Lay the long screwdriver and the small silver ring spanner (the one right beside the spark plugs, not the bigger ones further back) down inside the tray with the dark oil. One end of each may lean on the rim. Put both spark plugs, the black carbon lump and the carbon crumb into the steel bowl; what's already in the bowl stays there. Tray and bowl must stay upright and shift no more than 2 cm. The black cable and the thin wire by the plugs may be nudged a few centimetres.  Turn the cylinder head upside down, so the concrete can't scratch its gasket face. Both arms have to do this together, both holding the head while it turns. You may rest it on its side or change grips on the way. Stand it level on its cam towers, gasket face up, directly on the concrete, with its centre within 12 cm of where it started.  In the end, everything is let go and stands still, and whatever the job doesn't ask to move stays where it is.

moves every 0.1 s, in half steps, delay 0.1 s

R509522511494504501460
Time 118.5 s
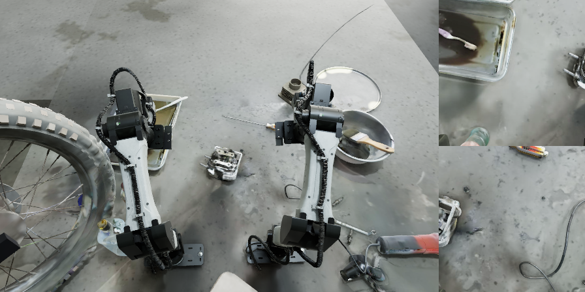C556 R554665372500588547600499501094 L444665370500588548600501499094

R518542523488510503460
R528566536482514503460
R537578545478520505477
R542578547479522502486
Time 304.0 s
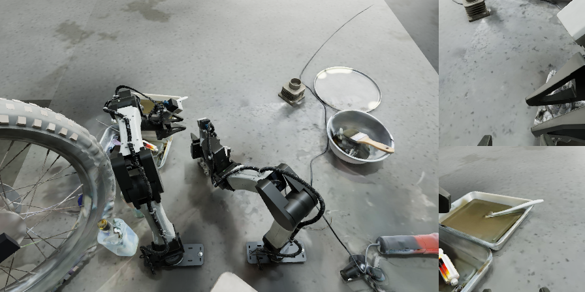C556 R475693400458522588591516539033 L464681398582547532530512405034

R498474512518478466500 L493502499417450468500
R485484500524476450500 L493502499388432457500
R486486497528476444500 L494502501372424451500
R487482501532476443500 L494502501364420447500
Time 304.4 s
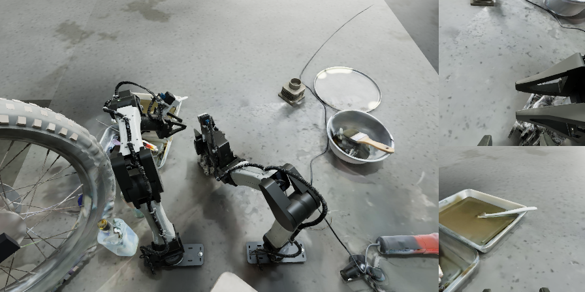C556 R477692401457522588590500544032 L464681398582548532547476415034

R487480501534476442500 L493502499362418446500
R487478501536476441500 L494502501362416446500
R487478501536476441500 L492500501362416446500
R487480501536476441500 L492500501362416446500
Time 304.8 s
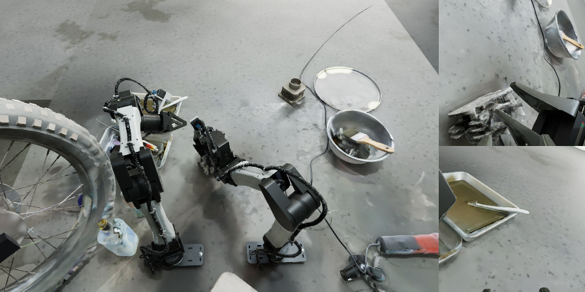C556 R477692401457523587580465549032 L464681398582548531555419479034

R487478501536476441500 L492500501362416446500
R488478503536476441500 L492500501362416446500
R488478503536476441500 L492500501362416446500
R494480507519466459500 L494502501394438461500
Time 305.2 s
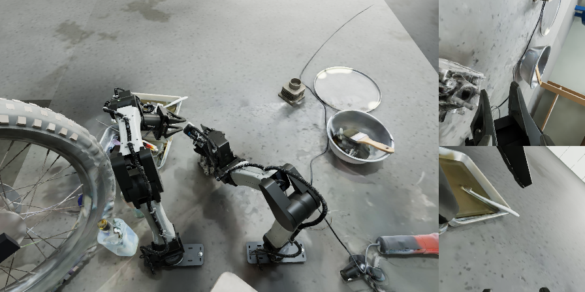C556 R476692401457523587564440548032 L464681398582548531532416544034

R502482510504458474500 L493504499426458475500
R528480519489456490500 L494508501451476486500
R545480520481456497500 L494512502462484492500
R548498501473454503500 L499520503465490495500
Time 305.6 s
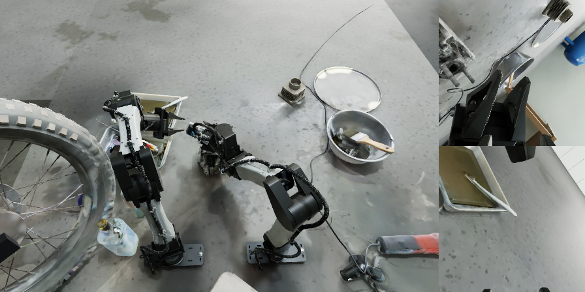C556 R483691406449528581549432554032 L464681398582549530509437577034

R548516484466452506500 L504526500466494497500
R536530463462450512500 L509530496466496497500
R531530452460452517500 L515534494466498497500
R524524444460454524500 L519534489463498496500
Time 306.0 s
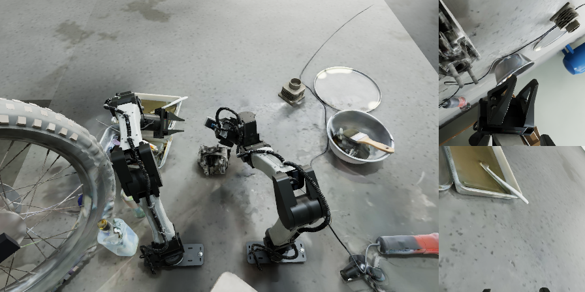C556 R495695407438539568543444571032 L464685399583550525506449586034

R520518439460456528500 L521536489463500496500
R514514437460458533500 L522538486462500497500
R509514435460460534500 L523540482462500497500
R504516433459462537500 L524540479460502498500
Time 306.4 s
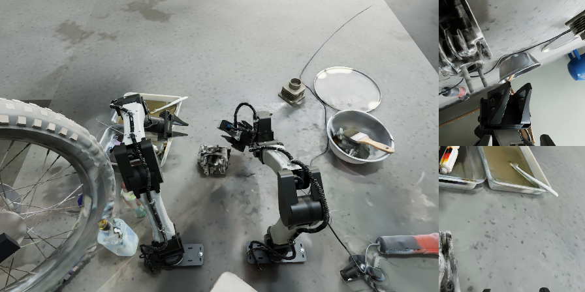C556 R500699401428542555539460583032 L467690398584551517505461592034

R499520433458464540500 L524542474458502498500
R495518448466470532500 L518534477467502499500
R495520452467474529500 L518530477467502499500
R496518456469478529500 L519526474469502498500
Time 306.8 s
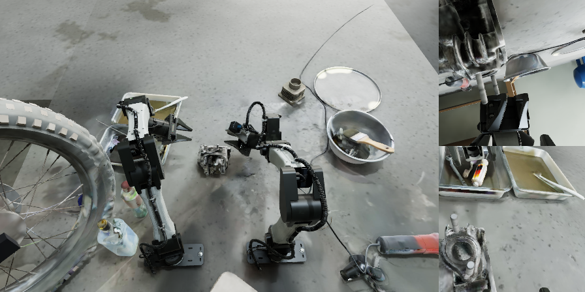C556 R502700395418538541534475591032 L470695396585552509506474596034

R502518458469480529500 L519530474466502497500
R502516464474484524500 L517526478471502499500
R498518466475486522500 L516522476473500498500
R495520467474488520500 L515518474474500500500
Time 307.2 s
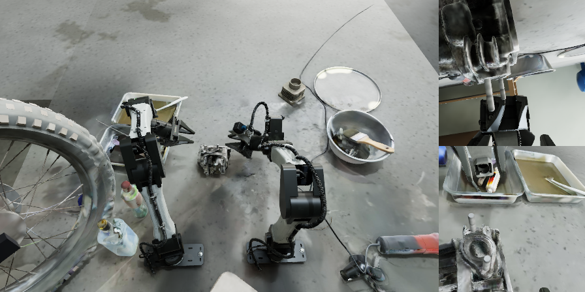C556 R503700393413535535531483593032 L472698395586551504506483598034

R495524469474488520500 L518520471474500500500
R497528468471490519500 L520520470473502498500
R497528468469490520500 L520522470471502499500
R498524470473492518500 L515518474476502500500
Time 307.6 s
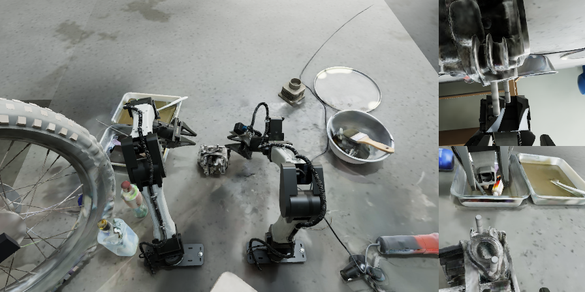C556 R502701392411533533530487595032 L474699394586551501506487599034

R498520475475492517500 L511518476476500500500
R499520477478492516500 L509516475478500501500
R499516478480492515500 L507514475480500500500
R500516480482492514500 L508514477480500500500
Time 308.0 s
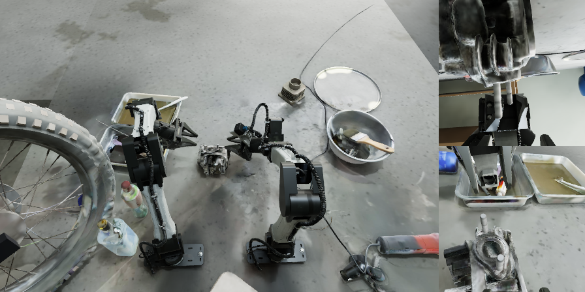C556 R502702391411533531530491595032 L474700393586550499506490599034

R500516480482492514500 L507512480483500501500
R500516480482492514500 L507512480483500501500
R500516480482492514500 L507512480483500501500
R500514480482492514500 L507512480483502501500
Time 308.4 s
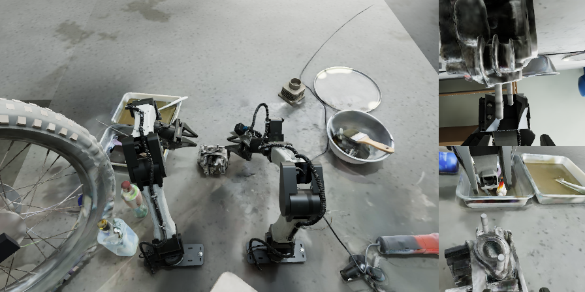C556 R502702391410532531529491595032 L474700393586550499506491599034

R500514480482494514500 L507512480485502500500
R500514480481494512500 L507510480485502500500
R500516480483494512500 L507510480485502500500
R500514480484492513500 L507510480485502500500
R501514482484492513500 L507512480483502501500
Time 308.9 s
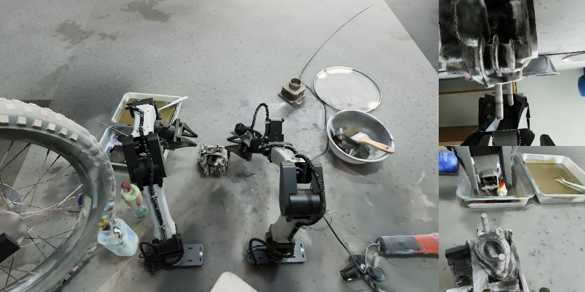C556 R502702391410532531530492595032 L474700393586550499506491599034

R500514480484492513500 L507510480483502501500
R500514480483492512500 L507510480485502500500
R498514481483492512500 L505508481485500500500
R498514481483492512500 L505508481485500500500
R500514480483492512500 L505508481485500500500
R500514480483492512500 L505506481487500499500
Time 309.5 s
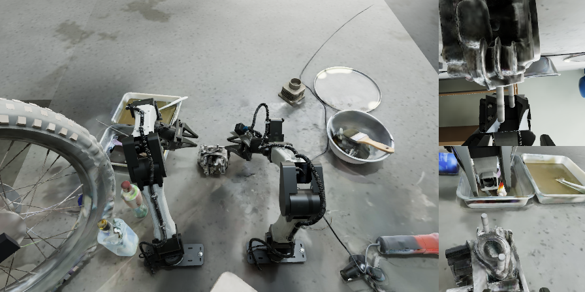C556 R502702391410532531530492595032 L475700393586550498507492599034

R498514481483492512500 L505506481487500499500
R498514481483492512500 L504504483487500501500
R498514481483492512500 L503500488489500500500
R500514480483492512500 L503500488489500500500
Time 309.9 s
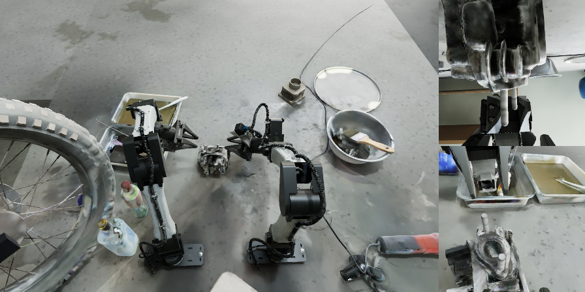C556 R502702391410532531530492595032 L475701392586550498506494600034

R501514482483492512500 L503500488491500499500
R499510483485494511500 L503500488491500499500
R498506486490494511500 L503500488491500499500
R498504486490494511500 L503500488491500499500
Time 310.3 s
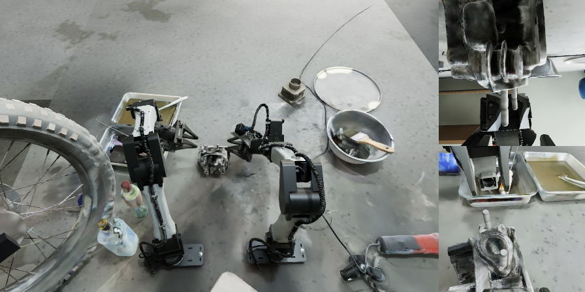C556 R502703390410532529529495595032 L475701392586550498506494600034

R498504486491494510500 L503500488491500499500
R498504486491494510500 L503500488491500499500
R498504486491494510500 L504498489491502499500
R498504486491494510500 L502496490494502501500
R498504486491494510500 L502496490494500501500
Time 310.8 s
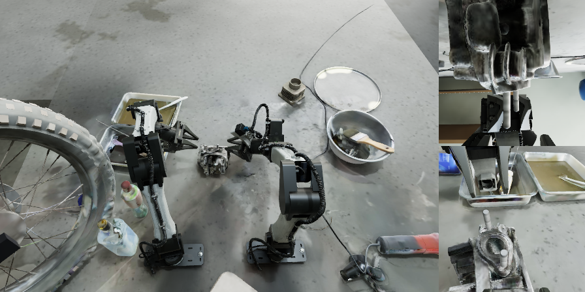C556 R502703390410532529529495596032 L475702391586551497507495600034

R499506487491494508500 L501496491493500499500
R501506491492496506500 L501494493
R499502494495498504500 L501494493
R499500494 L501494493
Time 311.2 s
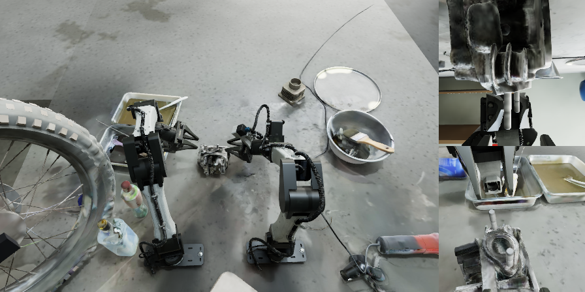C556 R502704389408530526527499596032 L475702391586551496507496600034

R499502494 L501494493
L501494493
L501494493
L501494493
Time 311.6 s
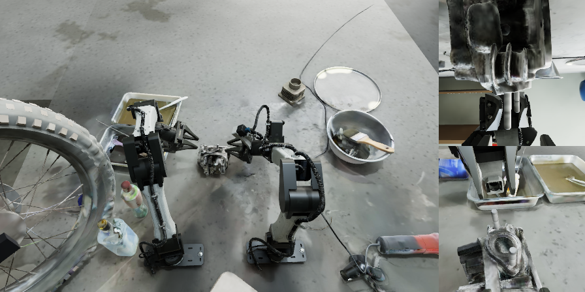C556 R502704388408529526527500596032 L475702391586551496507496600034

L501494493
R485508506501500497500 L518488497503498497500
R469516513502498495500 L533482501510494493500
R461518517502498495500 L540486498510492493500
R458518518504498494500 L540486507519492494500
R465514519506502493500 L531486526532492497500
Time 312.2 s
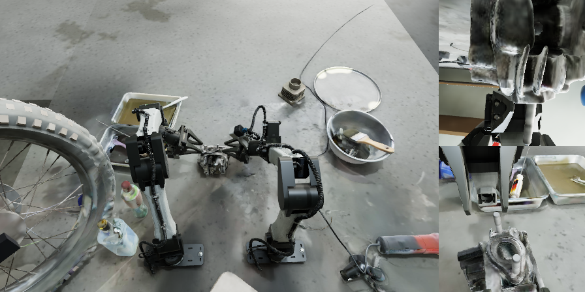C556 R498706389407529523524501597032 L481703385587548491506508599034

R468512522506504493500 L526492539539492499500
R469516518502504495500 L532496534534496498500
R471520514499504494500 L535500531530498498500
R477518512499506494500 L533500525528500499500
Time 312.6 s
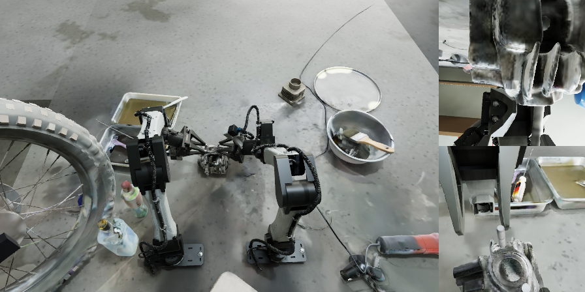C556 R493707390407529522523501597032 L483704386587548495503506600034

R486512513499506494500 L523496527528500499500
R492510512502506495500 L506488534532498499500
R495508513502506495468 L503486533532498499466
R494510511504506494468 L503486533534498498466
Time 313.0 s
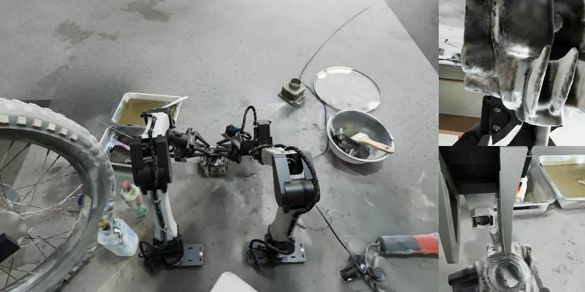C556 R492707390407529522523502597023 L486705386587548493504508600024

R496510511503504492487 L502486530530498500486
R497508514506506493495 L502484525528498499494
R497508514506506493495 L502484525528498499494
R497508514506504493495 L504484524528498499494
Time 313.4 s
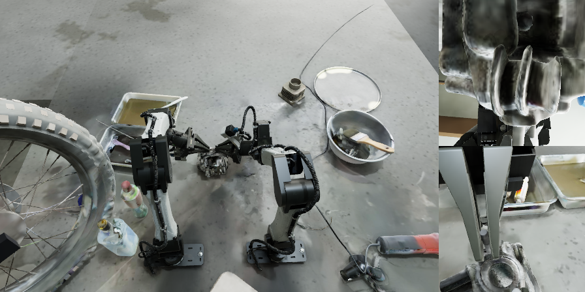C556 R492707389407529521523504597006 L486705386587548494504505600007

R499506513508504492495 L502490525524498500494
R499504513507504495495 L502496525522498501494
R499502513507504495495 L500502524520498502494
R500500511507504495495 L500508524519498503494
R499498509507502497495 L497514523517500504494
R498498510507502497495 L497514523517500504494
R498498510507502497495 L497514523517500504494
R498498510507502497495 L497514523517500504494
R498498510507502497495 L497514523517500504494
R498498510507502497495 L497514523517500504494
R498498510507502497495 L497514523517500504494
R498498510507502497495 L499514522517500504494
R499498509507502497495 L497514523517500504494
R500498511507502497495 L499514522517500504494
R500498511507502497495 L499512522517500504494
R500498511507502497495 L499512522517500504494
R500498511507502497495 L499514522517500504494
R500498511507502497495 L499512522517500504494
R500498511507502497495 L499514522517500504494
R506474513508506494495 L498484516517500504494
R509448516509508492495 L498456510517500504494
R510414518524508490495 L501430513530504500494
R512380519539508490494 L504404514543510499494
R508378509557506491494 L506398508552516495494
R504376505570500496495 L504396505558518493495
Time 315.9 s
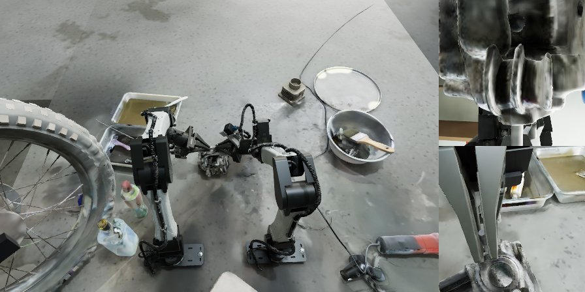C556 R493705390410534526528500596006 L486703387587550494509497600006

R499392498575496496495 L500412496561520491494
R499406492577494497495 L496428486560522494495
R499414487579494496494 L493434488564522492495
R499414487581492496495 L491436489568522490495
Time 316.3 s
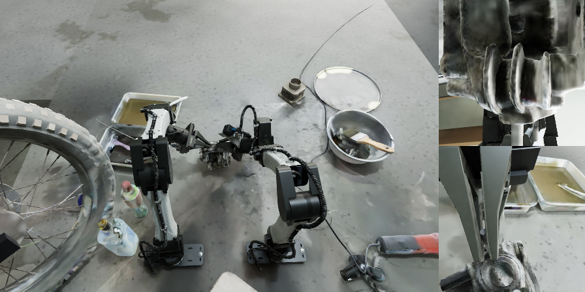C556 R493702390412534534529482594006 L487701387587549493519480596006

R498414490584492492495 L493436490571522489494
R498414494586492491495 L493434494575522487495
R497414497587494491495 L492434501579522486494
R498414501588494488494 L492436508582522484495
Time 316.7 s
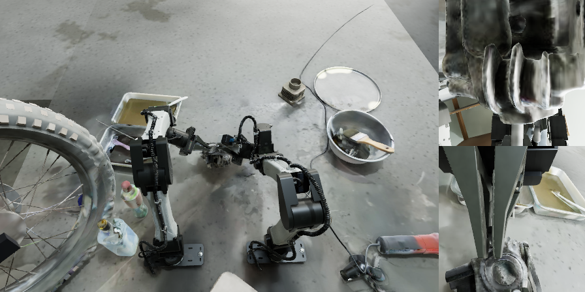C556 R493703387413532538526463589006 L486702384586550492530462588006

R499418503590496485495 L493444509582522482495
R500420504589498484495 L494452511579522481495
R501422506590498481495 L495458513578522479495
R502424510590500481495 L494462516577520478495
